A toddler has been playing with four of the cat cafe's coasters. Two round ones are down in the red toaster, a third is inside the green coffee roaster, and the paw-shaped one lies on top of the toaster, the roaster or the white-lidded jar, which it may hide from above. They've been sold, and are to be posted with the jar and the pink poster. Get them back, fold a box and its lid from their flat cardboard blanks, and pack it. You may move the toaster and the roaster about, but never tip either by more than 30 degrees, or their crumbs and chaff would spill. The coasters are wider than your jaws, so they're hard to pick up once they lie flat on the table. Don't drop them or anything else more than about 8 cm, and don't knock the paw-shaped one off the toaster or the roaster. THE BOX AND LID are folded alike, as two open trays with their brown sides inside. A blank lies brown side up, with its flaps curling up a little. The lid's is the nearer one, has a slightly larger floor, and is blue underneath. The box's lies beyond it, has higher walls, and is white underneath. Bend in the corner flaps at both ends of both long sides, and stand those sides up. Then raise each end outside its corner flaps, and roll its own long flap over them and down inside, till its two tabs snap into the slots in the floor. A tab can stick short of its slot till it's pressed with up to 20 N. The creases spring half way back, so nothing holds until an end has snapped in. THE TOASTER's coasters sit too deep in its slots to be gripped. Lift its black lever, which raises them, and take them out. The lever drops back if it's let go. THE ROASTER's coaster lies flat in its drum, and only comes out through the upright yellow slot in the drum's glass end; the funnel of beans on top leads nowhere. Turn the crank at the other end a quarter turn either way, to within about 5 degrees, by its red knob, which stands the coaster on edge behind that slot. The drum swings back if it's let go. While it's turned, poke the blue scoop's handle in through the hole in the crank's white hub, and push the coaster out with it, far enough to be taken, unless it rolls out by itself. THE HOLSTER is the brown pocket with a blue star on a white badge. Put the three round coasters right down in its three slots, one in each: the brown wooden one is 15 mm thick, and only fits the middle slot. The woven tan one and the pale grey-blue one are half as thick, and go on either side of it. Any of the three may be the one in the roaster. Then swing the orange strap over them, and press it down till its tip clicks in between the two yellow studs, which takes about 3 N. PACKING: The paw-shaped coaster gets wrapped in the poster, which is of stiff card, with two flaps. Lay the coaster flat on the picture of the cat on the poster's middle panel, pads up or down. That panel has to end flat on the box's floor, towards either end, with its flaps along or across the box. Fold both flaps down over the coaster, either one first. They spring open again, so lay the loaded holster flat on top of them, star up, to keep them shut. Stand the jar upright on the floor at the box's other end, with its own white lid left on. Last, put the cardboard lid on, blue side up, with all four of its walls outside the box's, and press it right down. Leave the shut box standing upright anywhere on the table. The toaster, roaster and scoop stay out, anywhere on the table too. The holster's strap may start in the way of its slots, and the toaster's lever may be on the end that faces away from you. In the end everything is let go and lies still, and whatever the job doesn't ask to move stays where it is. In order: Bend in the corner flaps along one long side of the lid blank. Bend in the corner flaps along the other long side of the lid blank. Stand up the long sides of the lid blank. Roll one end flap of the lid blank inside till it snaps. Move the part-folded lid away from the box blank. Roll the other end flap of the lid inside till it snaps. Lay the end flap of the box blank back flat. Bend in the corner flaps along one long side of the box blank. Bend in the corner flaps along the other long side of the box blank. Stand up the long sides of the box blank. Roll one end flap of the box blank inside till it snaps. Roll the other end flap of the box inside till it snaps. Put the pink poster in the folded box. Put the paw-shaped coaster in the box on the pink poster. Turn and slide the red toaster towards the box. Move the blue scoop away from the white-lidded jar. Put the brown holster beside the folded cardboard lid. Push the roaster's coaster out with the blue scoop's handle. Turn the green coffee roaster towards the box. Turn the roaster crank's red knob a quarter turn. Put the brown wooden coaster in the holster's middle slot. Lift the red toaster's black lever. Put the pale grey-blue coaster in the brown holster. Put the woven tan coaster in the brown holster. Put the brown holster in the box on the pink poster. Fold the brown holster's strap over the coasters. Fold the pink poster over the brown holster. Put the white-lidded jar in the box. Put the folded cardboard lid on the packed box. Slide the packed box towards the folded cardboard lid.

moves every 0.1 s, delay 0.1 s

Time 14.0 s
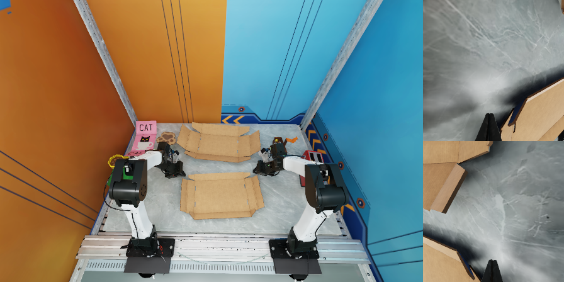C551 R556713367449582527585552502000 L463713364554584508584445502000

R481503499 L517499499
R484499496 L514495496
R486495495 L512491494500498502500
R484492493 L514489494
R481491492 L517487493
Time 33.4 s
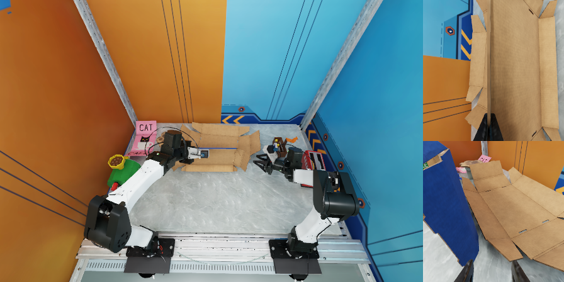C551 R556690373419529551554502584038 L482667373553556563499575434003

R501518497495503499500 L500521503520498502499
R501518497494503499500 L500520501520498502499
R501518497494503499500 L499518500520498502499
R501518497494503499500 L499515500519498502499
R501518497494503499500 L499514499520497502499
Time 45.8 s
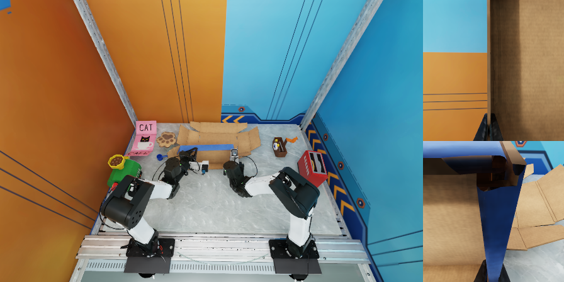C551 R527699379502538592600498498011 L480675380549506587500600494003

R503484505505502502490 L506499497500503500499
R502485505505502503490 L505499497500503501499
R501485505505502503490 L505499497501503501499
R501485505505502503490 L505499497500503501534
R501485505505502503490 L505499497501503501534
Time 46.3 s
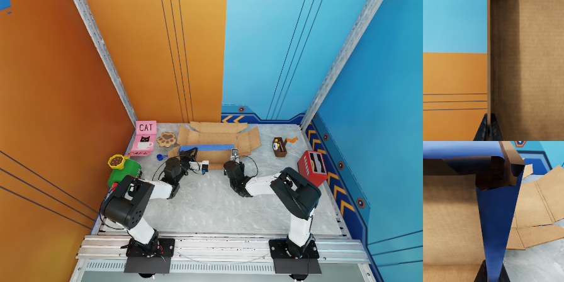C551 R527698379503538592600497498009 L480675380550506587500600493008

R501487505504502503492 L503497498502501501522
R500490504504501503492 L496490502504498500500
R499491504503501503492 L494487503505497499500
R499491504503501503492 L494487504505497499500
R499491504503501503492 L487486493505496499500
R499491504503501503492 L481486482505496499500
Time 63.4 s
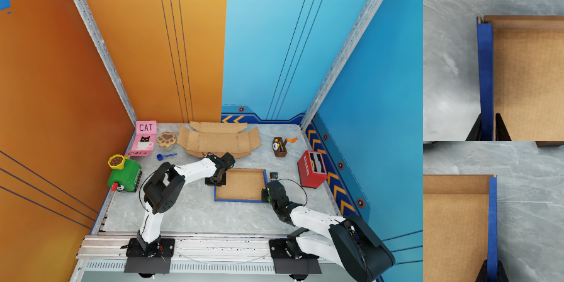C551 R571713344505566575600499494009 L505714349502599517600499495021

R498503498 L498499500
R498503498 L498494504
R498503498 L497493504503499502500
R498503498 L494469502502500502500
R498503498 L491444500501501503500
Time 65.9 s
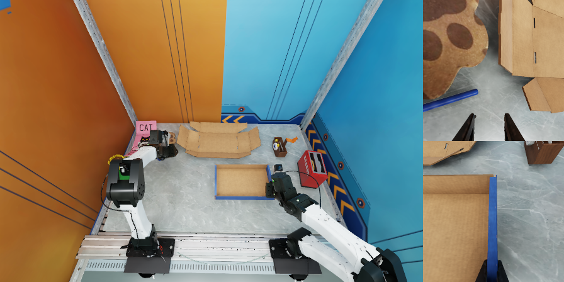C551 R571696340505572569600497496009 L448702395532578554593463498030

R495475511509500503492 L498484508506501503500
R495473513510500504492 L498485507506501503500
R494472515511500504492 L498485507506501503500
R494471516512500505492 L498485507506501503500
R494471516512500505492 L498486507505500503500
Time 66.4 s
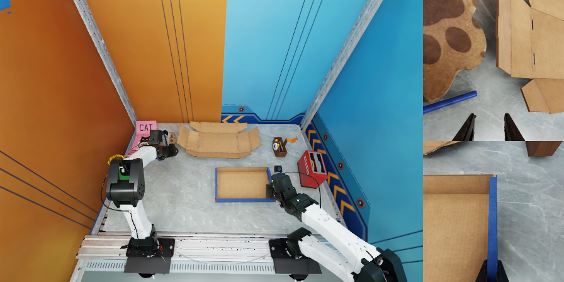C551 R572697338506574567600496497009 L448701396533577555593463497030

R494471516512500505492 L498486507505500503500
R494471516512500505492 L497486507505500503500
R494471516512500505492 L497486507505500503500
R494471516512500505492 L497486507505500503500
R494473515511500504492 L498486507505500503500
R495480513509500503492 L497486507505500503500
R497489508505500502492 L497486507505500503500
R499494505503500501492 L497486507505500503500
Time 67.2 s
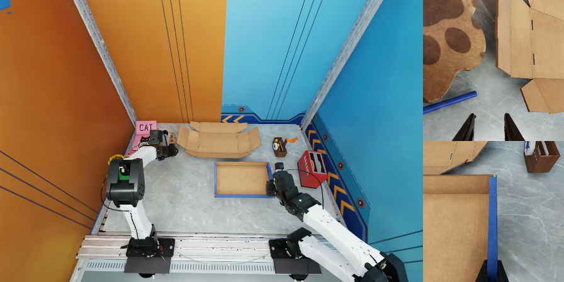C551 R571691341503569572600499496009 L448701396533577555593463497030

R499495504 L497486506505500503500
R499495504 L497486506505500503500
R499495504 L497486506505500503500
R498495504 L497486506505500503500
R498495504 L497487506504499503500
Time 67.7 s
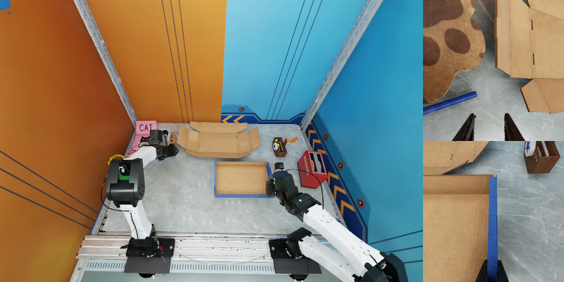C551 R571691341503569572600499497009 L448701396533577555593463496030

R498495504 L497487506504499503500
R499495504 L497487506504499503500
R499495504 L497487506504499502500
R498495504 L498486506504499502500
R499496503 L498486506504499502500
R499496503 L497486506504499502500
R499496503 L498486506504499502500
R499496503 L498486506504499502500
R499496503 L498487506504499502500
R499496503 L498486506504499502500
R499496503 L498486506504499502500
R499497502 L497486506504499502500
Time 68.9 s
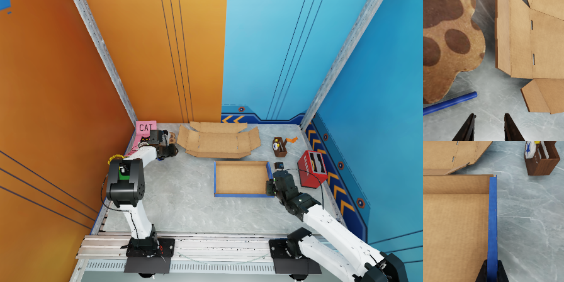C551 R570690342503568573600500497009 L448701396533577555593463496030

R500498501 L497487506504499502500
L498486506504499502500
L498486506504499502500
L498487506504499502500
L498486506504499502500
L497486506504499502500
R483490524505502502492 L502489513504499502500
R465481547510504504492 L506492519504499502500
R453482558510504504492 L510494526504499502500
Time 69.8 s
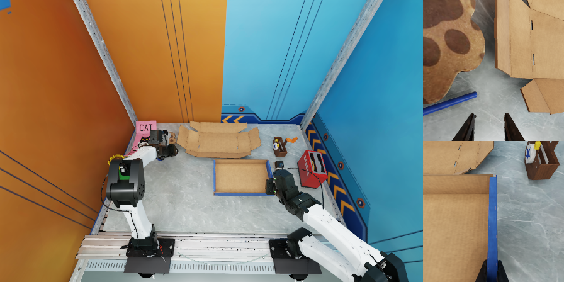C551 R568688345502566575600500497009 L448701396533577555593463496030

R450491555507503503492 L511498529504499502500
R459504541501502501492 L507499527503498502500
R463512533497501499492 L503496526503497502500
R477514519497501499492 L501491525503497502500
R490512506497502499492 L501489524503497501500
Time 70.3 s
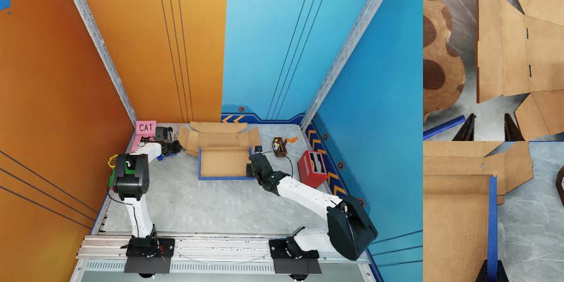C551 R550689365500566575600500499009 L453703404533576556593464493030

R500506498 L502489521502497501500
R502504498 L503491518
R501504498 L502494512
R501504498 L500496507
R501504498 L499498504
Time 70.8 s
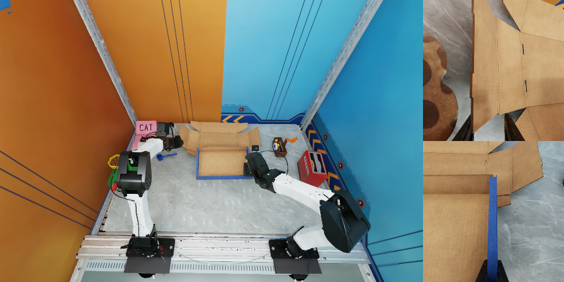C551 R548691366500567574600500499009 L454700410533574558593464493030

R501504498 L499497504
R501504498 L499497504500498501470
R501504498 L499498503500499501470
R502504499 L499498503500499501488
R502504499 L498498503
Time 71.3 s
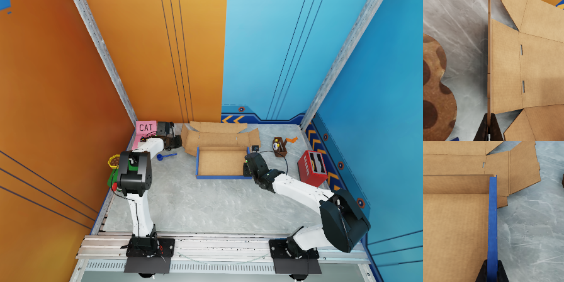C551 R548691366501566575600501498009 L454700410533575558593464494002

R502503499 L498498503
R501503499 L498498503
R501503499 L498498503
R501503499 L498498503
R501503499 L499499503
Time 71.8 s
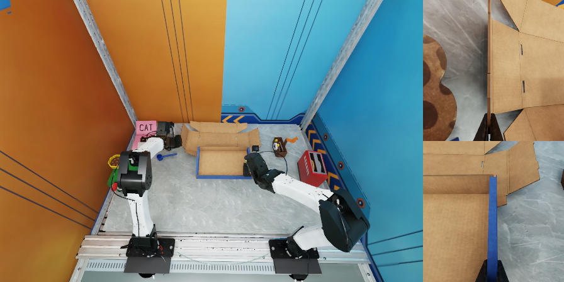C551 R549691366502566575600500497009 L454699411532575558593465494002

R501503499 L499499502
R501502499
R501502499
R501501499
hold
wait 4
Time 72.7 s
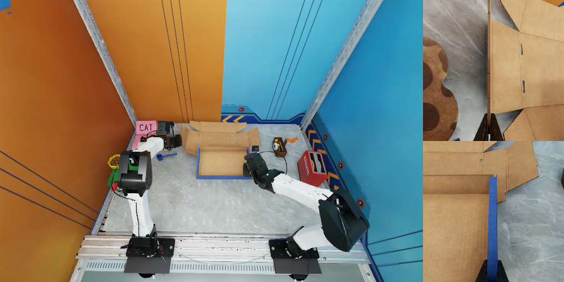C551 R549691366502567574600500497009 L454699411531575558594465494003

hold
hold
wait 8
R497496514502499500492 L501494490502500500499
R495492529503498501492 L501488480503499500499
R491489540505497502492 L502482470505499500499
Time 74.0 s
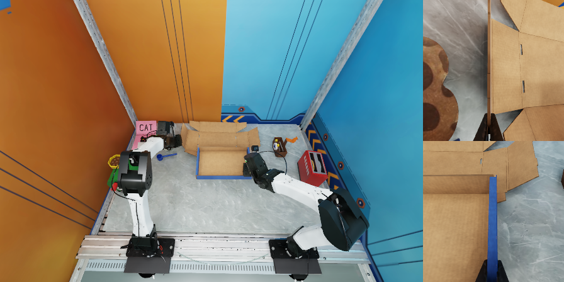C551 R548691367502567574600499497009 L454700411531575559594465495002

R493490532504497502492 L502480473504500500499
R494493530503497502492 L503481470505500499499
R495495530501497501492 L504485465505501499499
R496498529 L503491463
R497499531500498500492 L504490462503501500499
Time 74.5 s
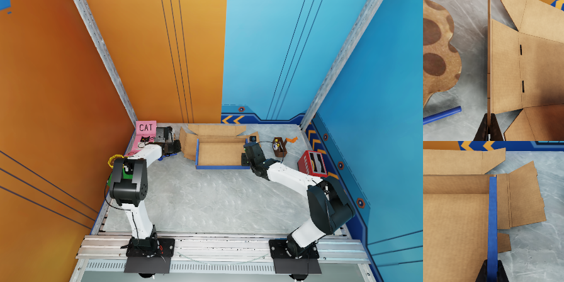C551 R548688380502565576600500497009 L453698398530575560594465497003

R496499531 L504488463504501500499
R497499529 L504491463503501500499
R498500528498498500492 L503492461
R498502528497497500492 L503494459502501499499
R497502527497497500492 L502497459501501500499
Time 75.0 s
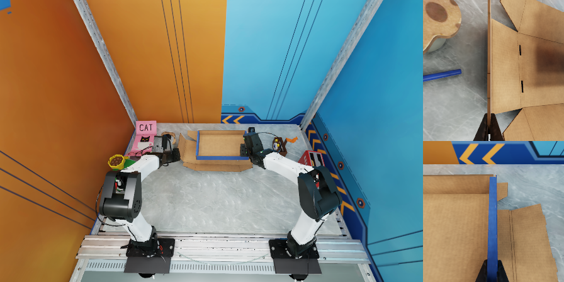C551 R548686393502564576600500497009 L454697384529575560594466497003

R498506528497498500492 L503498458500501500499
R498508528497498500492 L503500456499501500499
R497509527497498500492 L502503455
R498511528497498500492 L501505452497500500499
R498512529498498500492 L501505450
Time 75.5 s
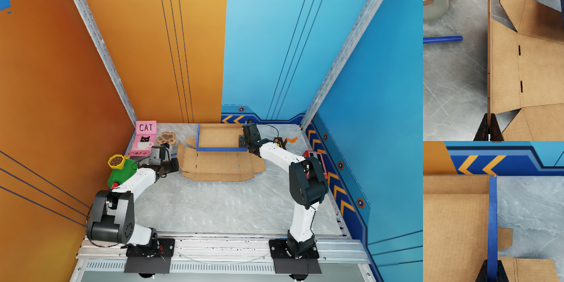C551 R547686407502565576600500497009 L454696369529575560594466498003

R498512527498498500492 L501506454497500500499
R498514527497498499492 L501507452497500500499
R498516529497498499492 L500509451496500500499
R498514526497498500492 L500511453496500501499
R499517526497498500492 L499511451495500501499
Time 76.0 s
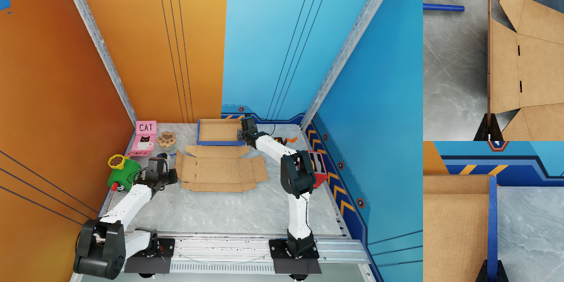C551 R547688419503565576600499497009 L454696354528575560594466499003

R500518527496498500492 L499513450494500501499
R499517525497498500492 L498514452494499501499
R498516529498498500492 L498514450495500501499
R497515532 L499513449496500501499
R496513528499498500492 L498513457496500501499
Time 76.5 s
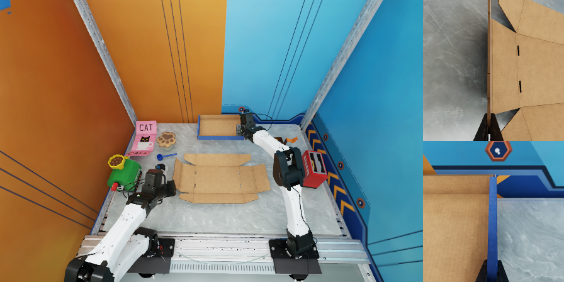C551 R547691432503564576600499496009 L454695339528575560594466499003

R497524522500498501492 L501508473498501500499
R498536515501498501492 L502504488499502499499
R497533512 L502506493
R497533510 L502505493
R498527506501498501492 L501505492
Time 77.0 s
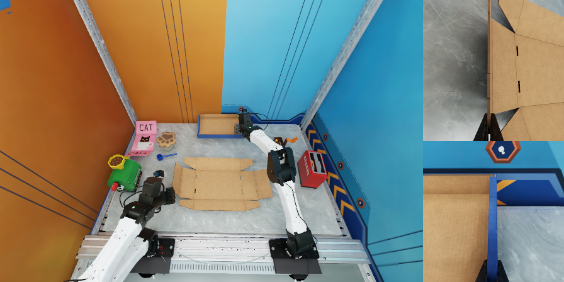C551 R547699440503564577600499496009 L454694332529573562594465498003

R499524505501499501492 L501505491
R500528503 L501506490
R500531501498499500492 L500506491
R501531499496499500492 L500507491
R501528497496498500492 L500509490
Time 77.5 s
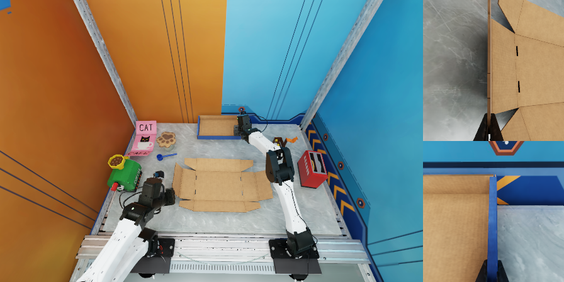C551 R546704441503563578600500497009 L454693331530573561593464497003

R501525496496498500492 L500510490498501501499
R501523496496498500492 L500511489
R501525495496498500492 L499512489497501501499
R501526495496498500492 L498512489
R501525495496499500492 L498512491
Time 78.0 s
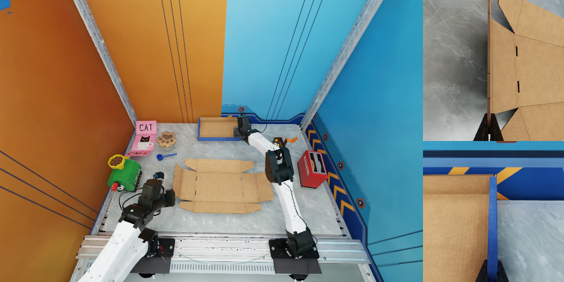C551 R546707441503564577600499497009 L455693329530573561593464497003

R501522496497499500492 L499512492
R500519497497499500492 L499511493
R501519497497499500492 L499511493
R500519497497499500492 L499511493
R500519497 L499511493
R500518497 L499511493
R501518498 L499510493
R500517498 L499508494
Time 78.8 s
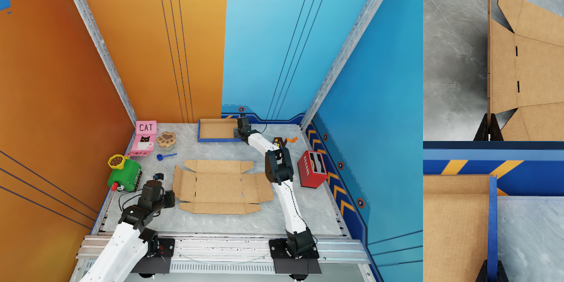C551 R546708440503565576600499497009 L454695328530573561593464497003

R500517497 L500505497
R500516498 L500503498
R500516498 L500503498
R500515498 L500502498
R500515498 L500502499
R500515498 L500502499
R500515498 L500502499
R500515498 L500502499
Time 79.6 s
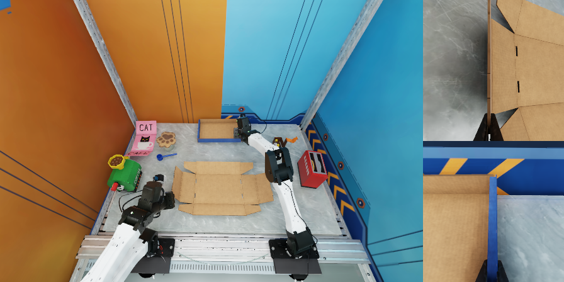C551 R546709440503565576600499497009 L454696328530574560593464498003

R500514498 L500502499
R500510498 L500502499
R500505499 L500502499
R501503499
R501502499
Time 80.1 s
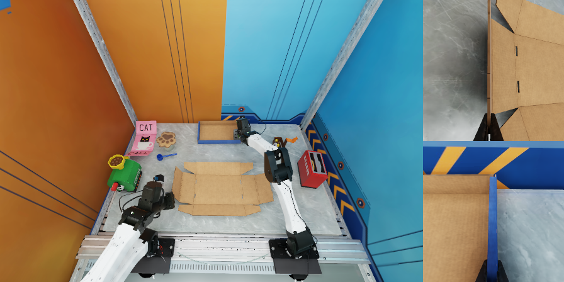C551 R546712440503567574600499498009 L454696327530575560594465498003

R501503499
R501503499
R501503499
R501503499
R501503499
R501502499
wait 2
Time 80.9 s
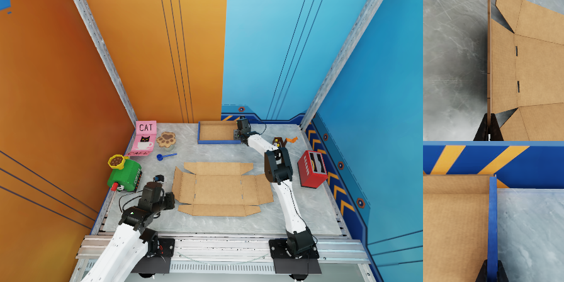C551 R546712440502567574600499498009 L454696327530574560594465497003

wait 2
R501502499 L500500500500500500529
R501504499 L500500500500500500529
R501504499500500500522 L496489492499500500519
R500503499500500500522 L493479484
R501486491500500500518 L492480480491503501487
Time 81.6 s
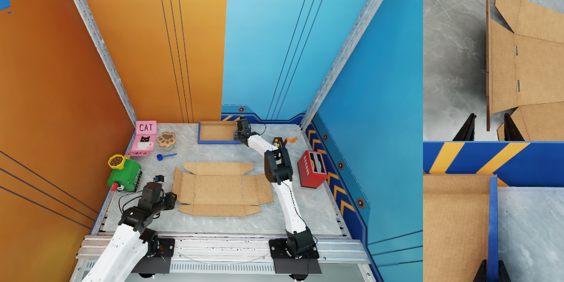C551 R546713440502567574600499498020 L454696326530575559594466496030

R501469482499501499500 L493483480483507503487
R500457475498499500500 L495500479473512502484
R499446474498498501500 L499512476468515499490
R504438467497497503500 L503516474468517492488
R507438456493495503500 L507512474470517487495
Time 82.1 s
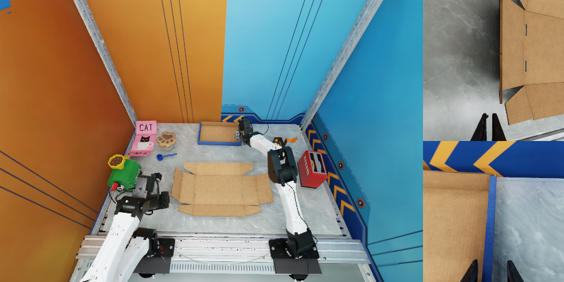C551 R548708433502570571600499498029 L449694321529588537595469498003

R513450439487493504490 L509508477474516480500
R514461429484492505490 L510506480477514475500
R518474420481492506487 L510500486485510479500
R518480417480492506493 L511492491494507485500
R515483416480492507491 L511487497500504491500
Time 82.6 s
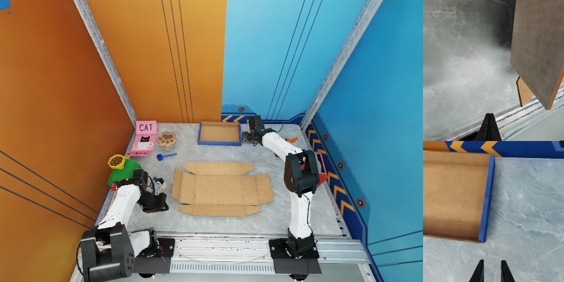C551 R553693409493580560600505505015 L448702315547588500588453499000

R512482415480492508495 L509487498500501493500
R510483414481493509495 L507489498499500495500
R509484412481493510500 L506489498498499495500
R508486410481494510495 L505490498498499496500
R507487410480494511500 L505490498498499496500
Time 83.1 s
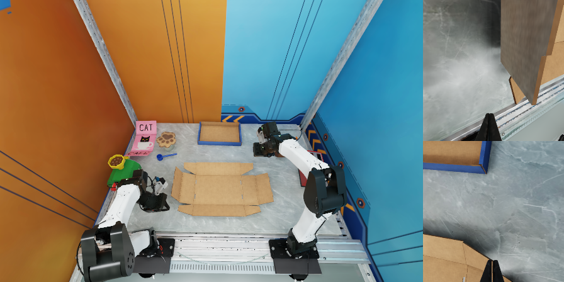C551 R559688379481590540598517508001 L449701314550587500586450495000

R505489410480495512500 L505490499498499496500
R504490409480495513500 L505490499498498496500
R502492406480495514500 L505490499498498496500
R501492406481495514500 L505490498498498496500
R499492407482496515500 L505490498498498496500
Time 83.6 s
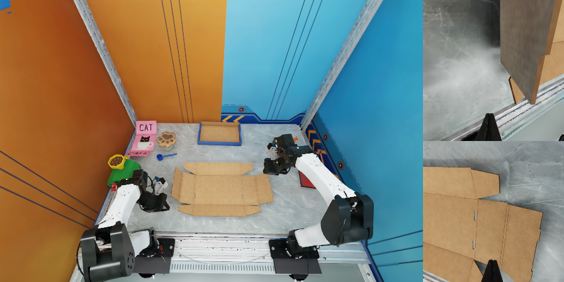C551 R562685347467592521594533506000 L449701314550587501586450495000

R497492409482497516500 L505490498497498496500
R496502420486497516500 L505491498497498496500
R495513431490498516500 L505491498497498496500
R495531448492498512500 L505491498497498496500
R495543464494498509500 L505491498497498496500
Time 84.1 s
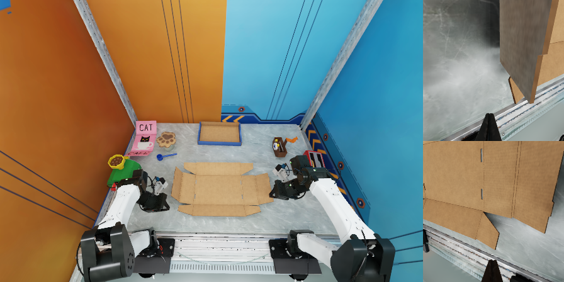C551 R563688319452587509588548500000 L449701315550587501586450494000

R496535477494498505500 L505491498497498496500
R498523486496499502500 L504492498497498496500
R498506495 L503495498497498497500
R498500497 L502498498498499498500
R498498496 L502499499
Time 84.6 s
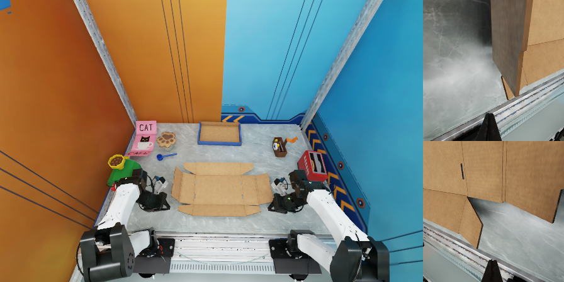C551 R562700311449586503586551496000 L450699314552585500585448495000

R498497494
R498497493498499501500
R498497493497499501500
R498497493497499502500
R498497493497499502500
R498497493498499501500
R497497493
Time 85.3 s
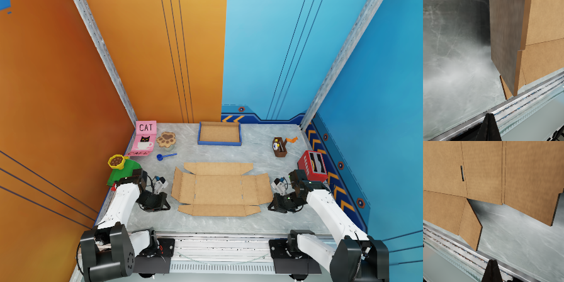C551 R563700312449586504586551496000 L451699314553585500585447496000

R497497493
R498497493
R498497493
R498497493498499501500
R498497493
R498497493498499502500
R498497493498499502500
R498497493498499501500
R497497492498498501500
R496505491498498501500 L502508497
R496513491498498502500 L504515495500499500500
R493519491497498502500 L507522495
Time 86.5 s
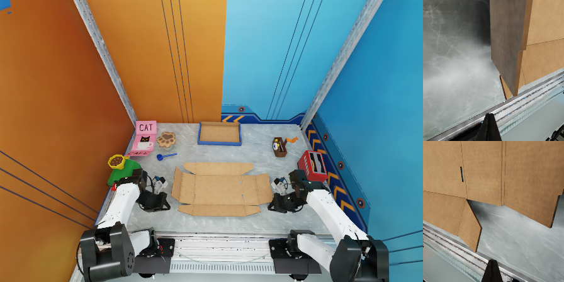C551 R563701311449586504586551496000 L451699314553585499585447497000

R489520493498498502500 L510527495
R486519497 L511527499
R486519499 L511527503
R483511501 L514519504502498500500
R479503501 L517512504502498500500
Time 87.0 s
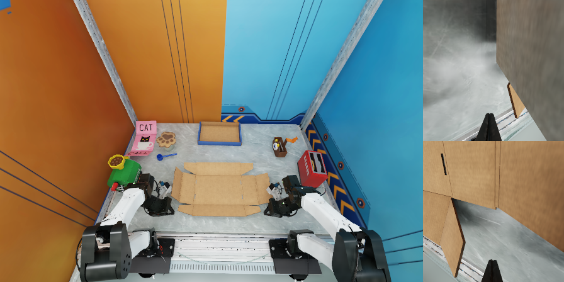C551 R559711309449586501586551498000 L455707311553585497585447497000

R479493503 L518502505502498499500
R482489503499503501500 L516497505502497499500
R485484504499503501500 L514492506501496499500
R486479507 L512487508501497499500
R485475510 L513484511502498500500
